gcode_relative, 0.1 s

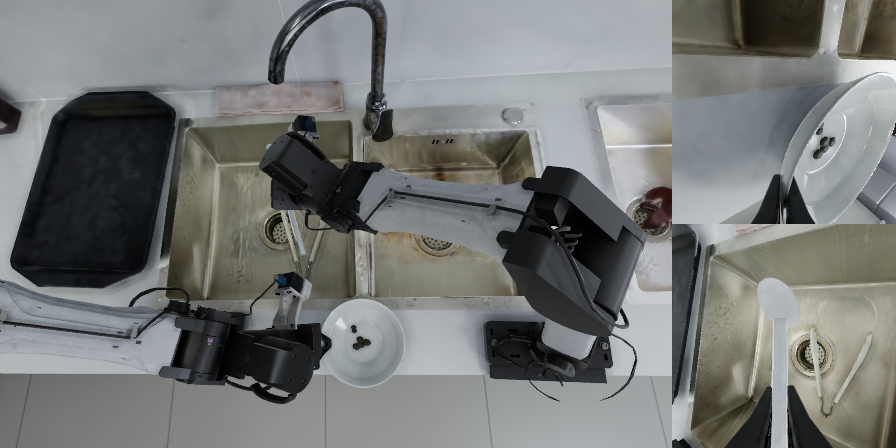R 258 141 84, 39 52 -76, 17 -85 -50, 13. L -13 64 39, 7 -55 -84, 7 -83 55, 6. Camera 0 1 710, 29 7 -96, 3 -100 -6

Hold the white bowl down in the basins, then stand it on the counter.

T1 G91 G1 X4.0 Y11.8 Z-8.5 A-1.0 B-0.9 C1.3 S0.0
T2 G91 G1 X0.0 Y0.1 Z-0.9 A-0.1 B0.0 C0.0 S0.0
